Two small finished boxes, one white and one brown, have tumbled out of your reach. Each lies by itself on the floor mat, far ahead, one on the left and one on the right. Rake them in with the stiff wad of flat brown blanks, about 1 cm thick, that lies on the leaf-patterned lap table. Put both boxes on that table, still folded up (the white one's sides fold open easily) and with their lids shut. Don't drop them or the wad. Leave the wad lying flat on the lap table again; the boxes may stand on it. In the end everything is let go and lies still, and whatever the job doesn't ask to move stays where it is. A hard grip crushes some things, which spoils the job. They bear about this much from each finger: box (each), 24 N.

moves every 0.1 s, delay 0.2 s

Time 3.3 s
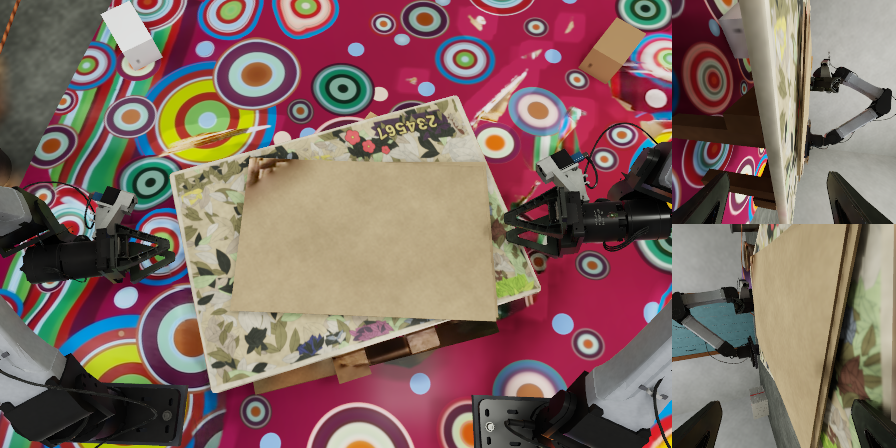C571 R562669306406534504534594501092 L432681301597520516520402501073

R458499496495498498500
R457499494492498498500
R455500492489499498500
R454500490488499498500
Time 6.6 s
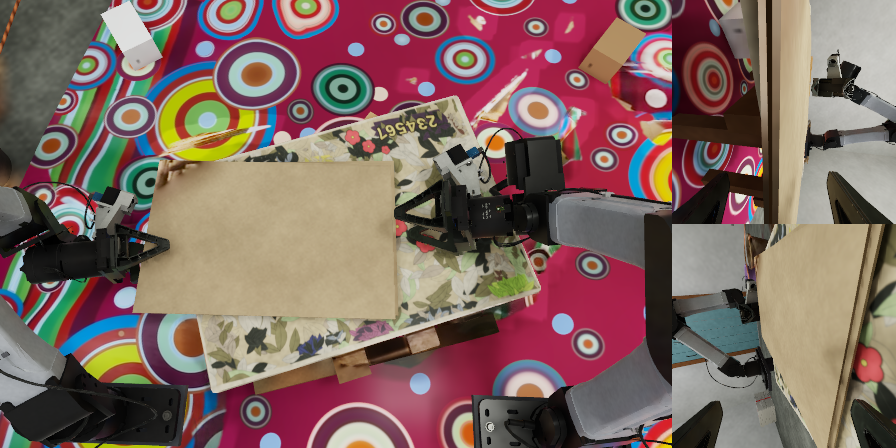C571 R523665306406535502535594497092 L432681301597520517520402501062

R521472504504500500500 L501494498499502500466
R524467507508499501500 L502488498500502500478
R523466508511499502500 L502485498500502501482
R520476518512501503500 L503475498500503502482
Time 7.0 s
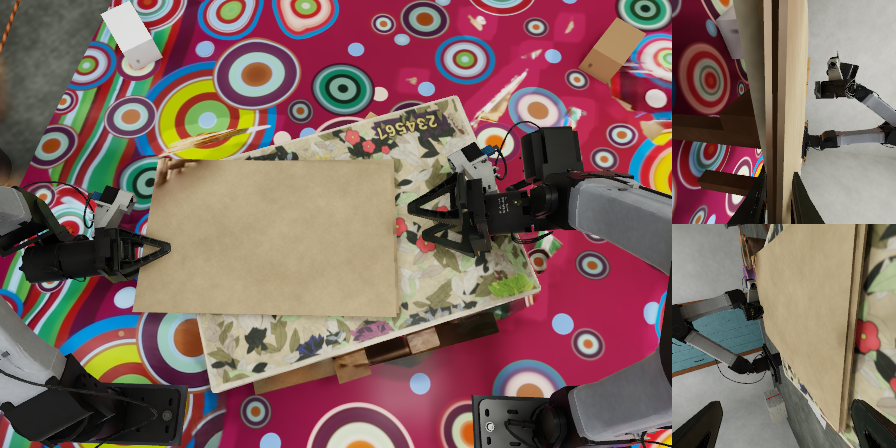C571 R528659306407536501536593488092 L432680301597518517518402501018

R517485526511503503500 L504465498501503503483
R512498537507506504500 L505453499500502503484
R509509543503509506500 L506446501501502504486
R507517545497510508500 L506437506501501505488
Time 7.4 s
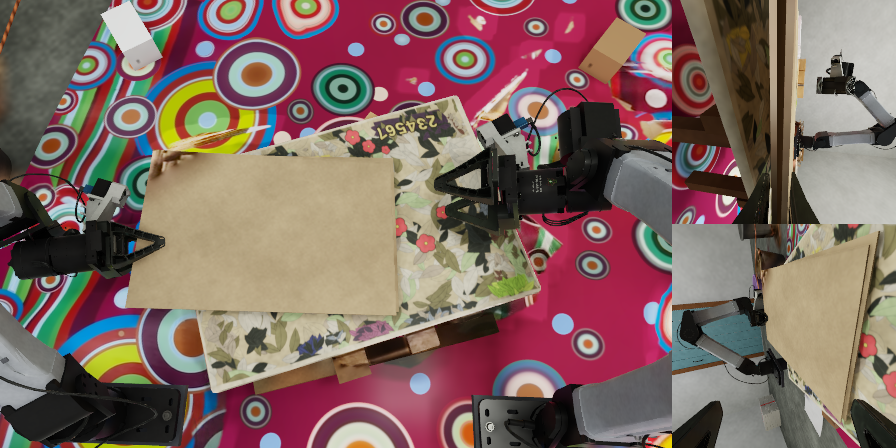C571 R535649313406534508534594499092 L432671302597517518517402502014

R506518542490511511500 L507429509500499504488
R506515538487510512500 L506424516500497503489
R506513534485509514500 L506418523500492501490
R506511529485507514500 L504425529501488499490
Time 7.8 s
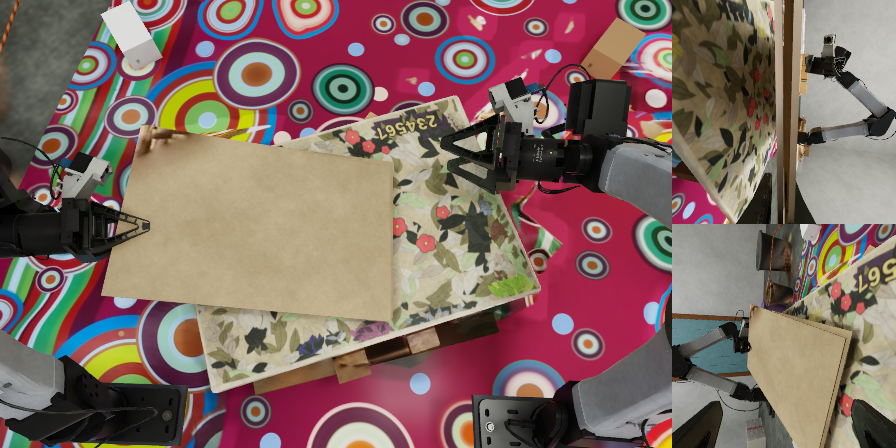C571 R537651330406527521529595510092 L433653302596525514525403500012

R506511525484505515500 L502431531500485496490
R506511519484503514500 L499444534498482492490
R506511516483502514500 L497452538498480490490
R505510511484501513500 L498455537498480488490
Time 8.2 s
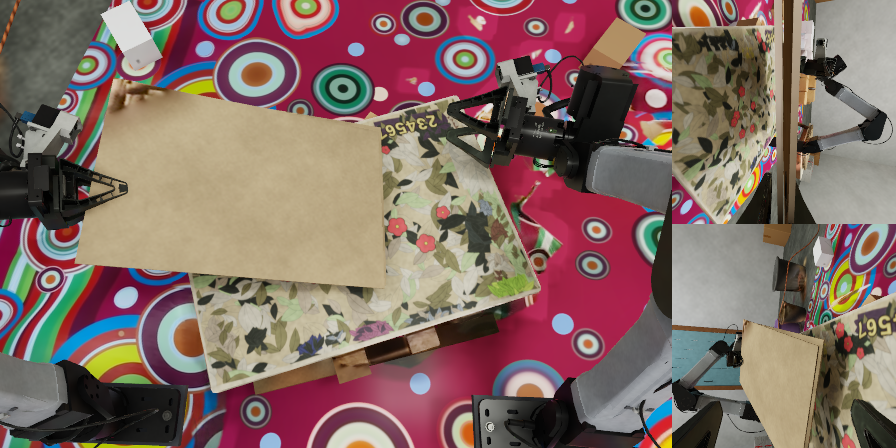C571 R539651342405515528519598512092 L431637310592535521535406501012

R505510507483500513500 L499453533497481485490
R505513501482499511500 L501454528496483483490
R504516498481498510500 L504460524495484481490
R503517498483498507500 L504467523494485481490
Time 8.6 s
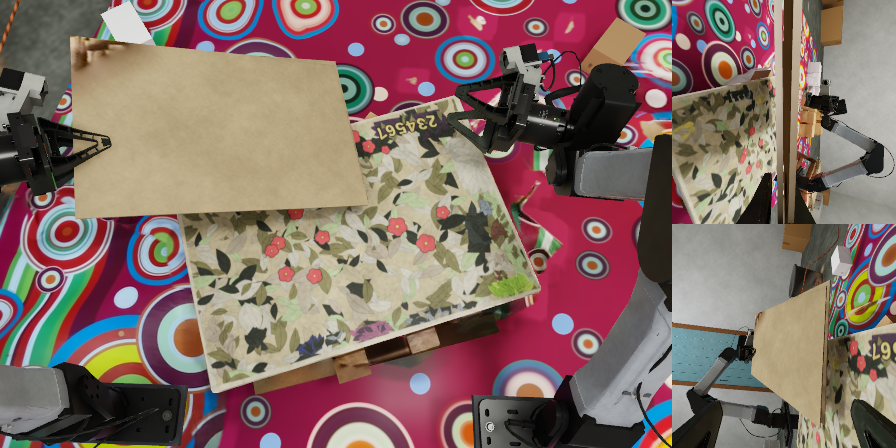C571 R540648347404503529508599514092 L425633325582539541541409504012

R503517498483499505500 L504472523492485482490
R503515499487500503500 L501478530492483483490
R503513501492501502500 L497483536494480486490
R502513501494501502500 L493491543494477487490
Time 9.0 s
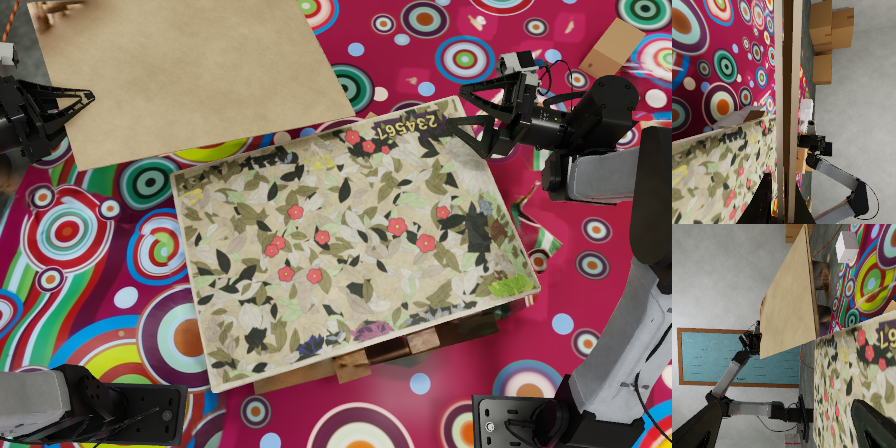C571 R541649346403500526501600505092 L420629339573534560535407510012

R502513502495502501500 L489503550493474488490
R502515502494502501500 L484513556492472490490
R502512501495502501500 L479515560493469492490
R502508501 L474507565497468496490
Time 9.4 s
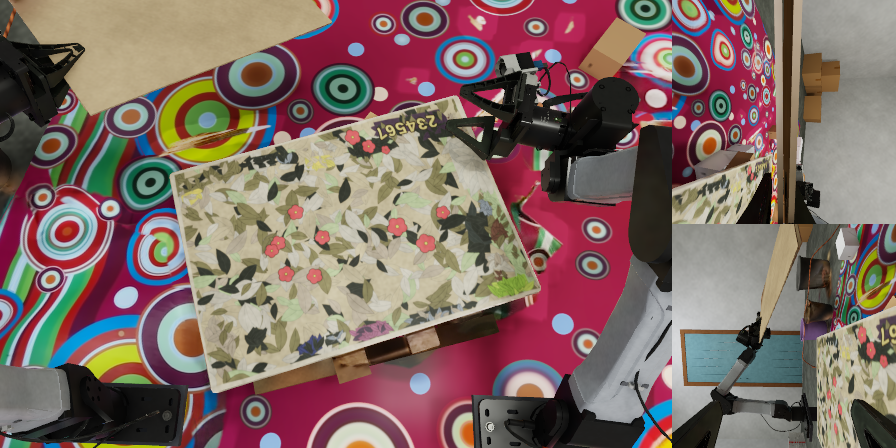C571 R541649346403500525500600502092 L415628356557530577525405518012

R501504501 L471491572503467499490
L469480575507466502490
L469477575508466503490
L468479574508465503490
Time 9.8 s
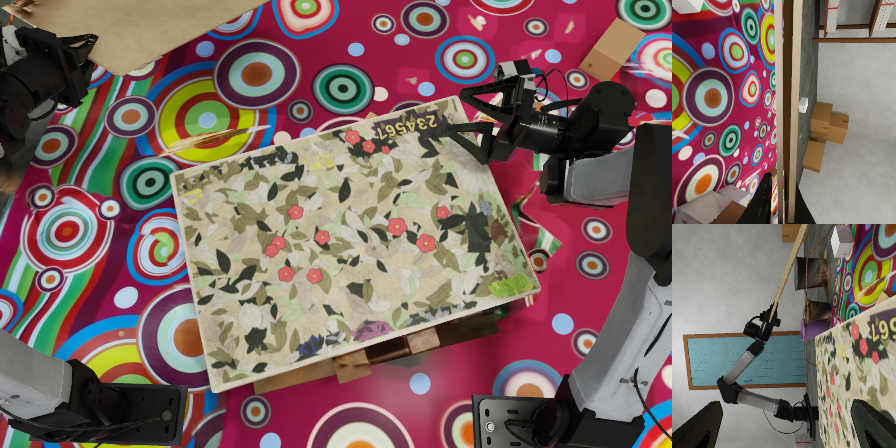C571 R541652346403500526500600498092 L408643375531540587513408537012

L467480573508465503490
L467480569507465503490
L468479566508465503490
L473472555510470503490
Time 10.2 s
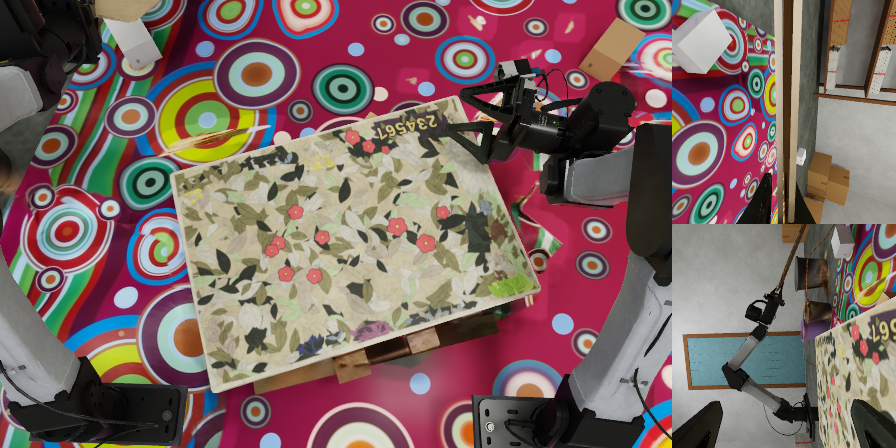C571 R541652346403500526500600498092 L399651398500543590503410543012

L477465545511474503490
L484458530512481503490
L490452522513486503490
L496450514512491503490
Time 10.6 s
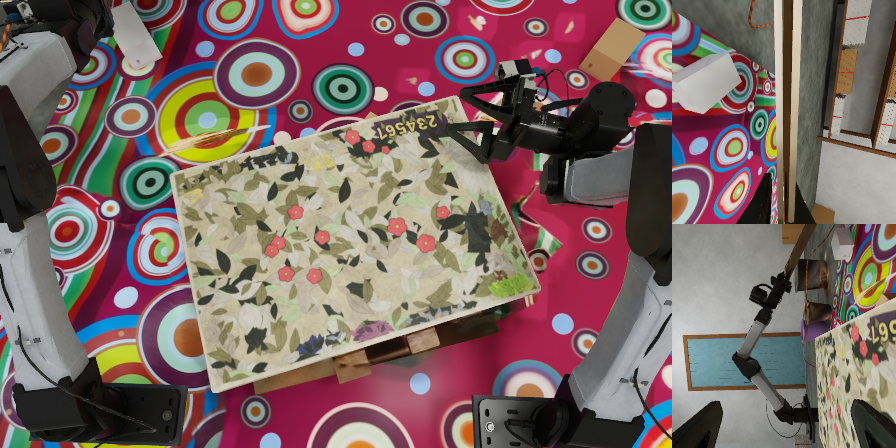C571 R541652346404500526500600498092 L391659414476547585494412547012

L501451511512494503490
L503454509511497503490
L505456508510498502490
L505456509510498502490
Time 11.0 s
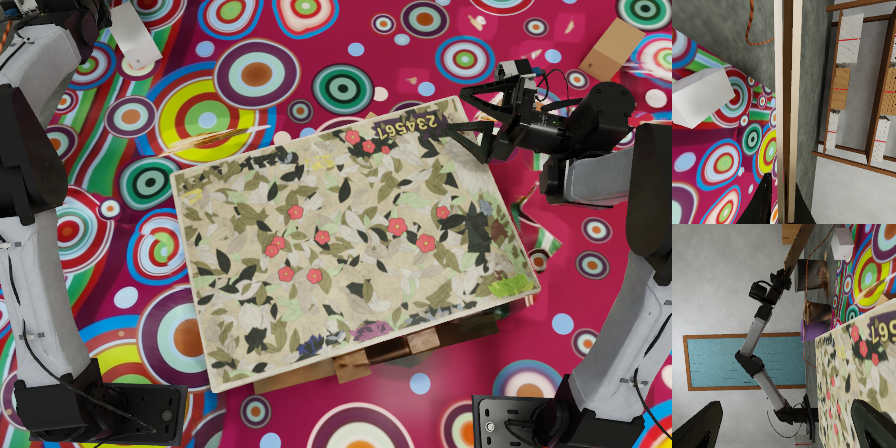C571 R541652346404500526500600498092 L388658416468545583491411545012

L505456509510498502490
L504460507510499502490
L502472504507499502490
L499481500503499501490
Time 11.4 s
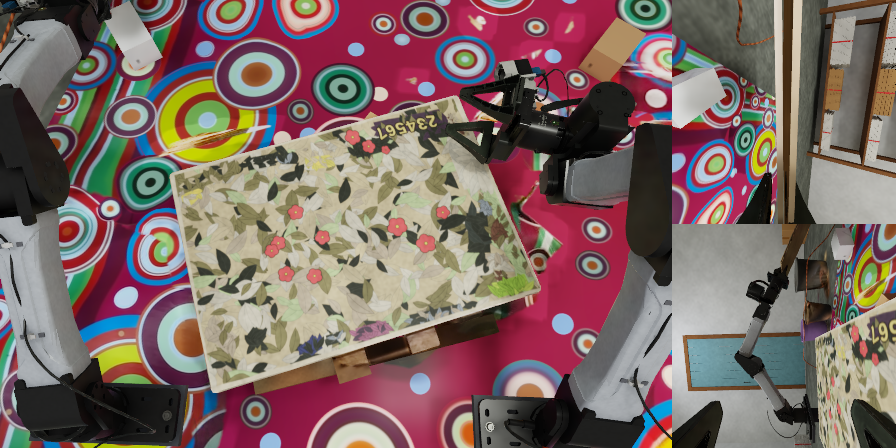C571 R541652346404500526500600498092 L389653418467541585492409541012

L498484499
L498484499
L499485500
L499485500
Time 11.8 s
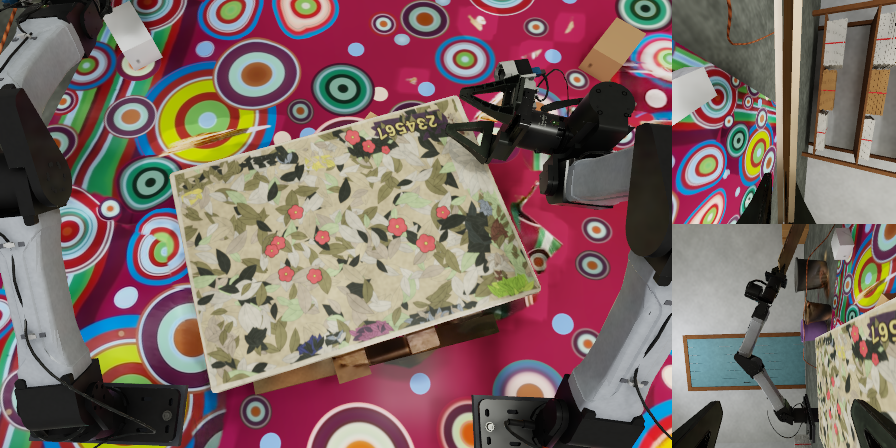C571 R541652346404500526500600498092 L389651419466539585492408539012

L499485500
L499486500
L500488500
L499491500
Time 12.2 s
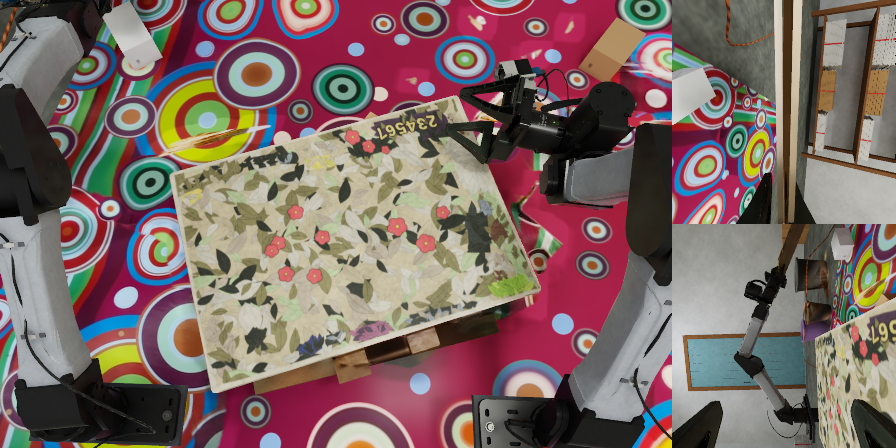C571 R541652346404500526500600498092 L389651419465538586492408538012

L499495500
hold
L500504500
L500505500
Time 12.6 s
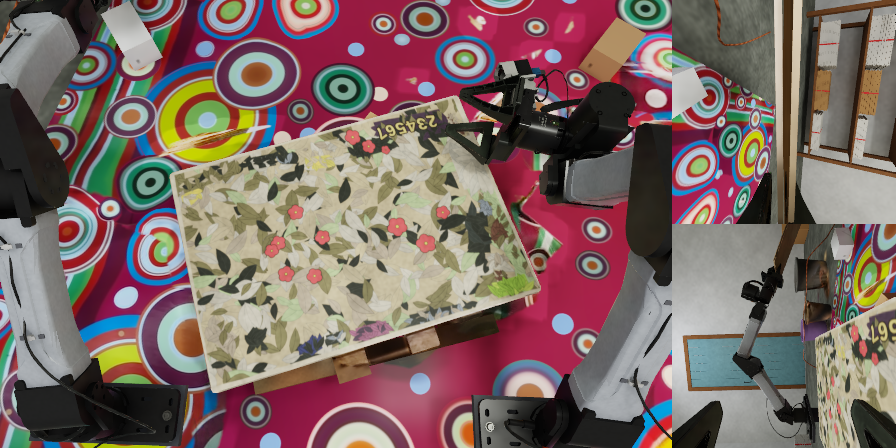C571 R541652346404500526500600498092 L389647419465536586493407536012

L500504500
L500504500
L501504500
L501504500
L501504500
L500504500
L500509500498500499490
L501514500496500499490
L501525501493501498490
L501534501490501498490
L501545501488501497490
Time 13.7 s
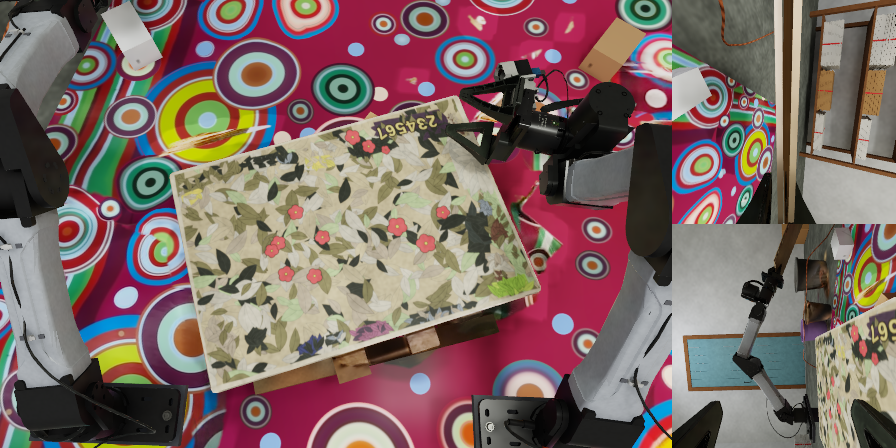C571 R541652346404500526500600498092 L389648418466539585492408539012

L502560501485500497490
L502575498482500497490
L502583495481500497490
L501580492481500497490
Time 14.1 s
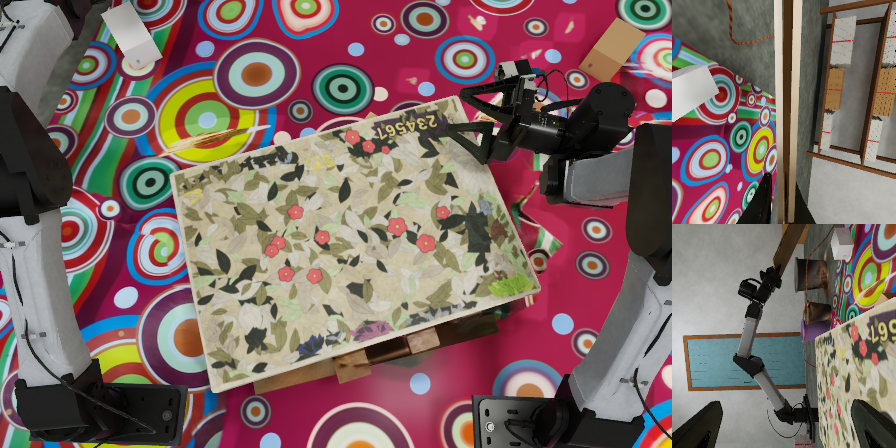C571 R541652346404500526500600498092 L390648419467546583491411545012

L501572492483500497490
L502557491487500497490
L502546489490499498490
L504536480491499499490
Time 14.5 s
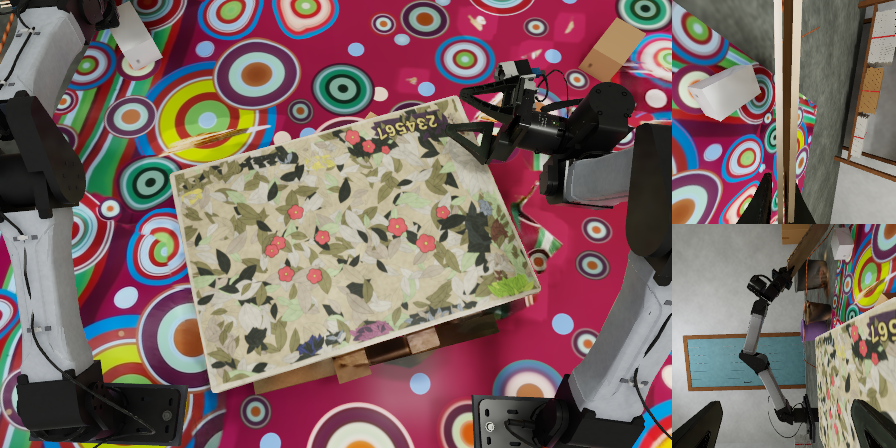C571 R541652346404500526500600498092 L391664416469560574488421560012

L505533469490499499490
L506526454488499499490
L508509449491499499490
L510505444491500500490
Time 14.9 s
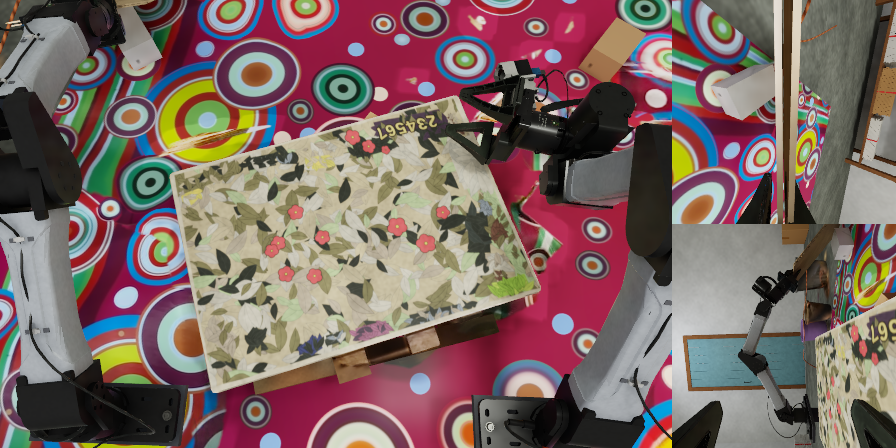C571 R541652346404500526500600498092 L392670411470565570486424564012

L511508444492500500490
L513510444492500500490
L514512443491500500490
L514514443491500500490
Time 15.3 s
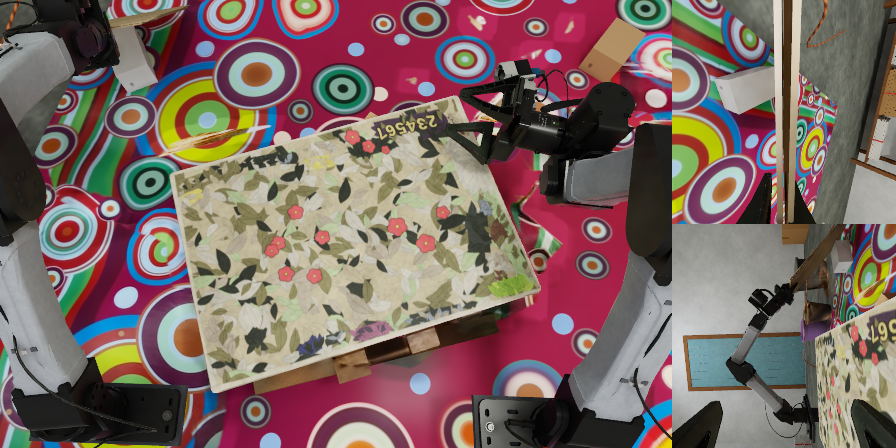C571 R541652346404500526500600498092 L393666395471568568485427567012

L514514442490499500490
L512515442490499500490
L512515441490499500490
L511517439490499500490
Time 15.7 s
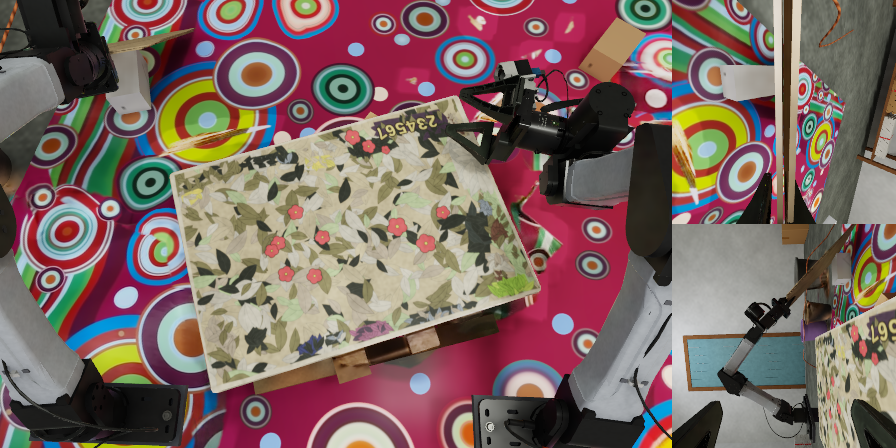C571 R541652346404500526500600498092 L398663379472570565485430570012

L510518439489499501490
L510519439489499501490
L510520440489498501490
L508521447489498501490
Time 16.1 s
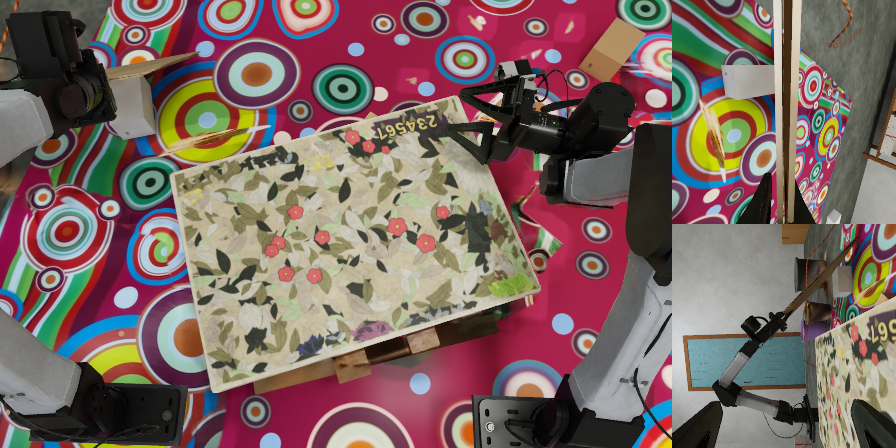C571 R541652346404500526500600498092 L401659363474573563485432572012

L505521454490498502490
L500516473496498503490
L497512488501498504490
L494501505508498506490
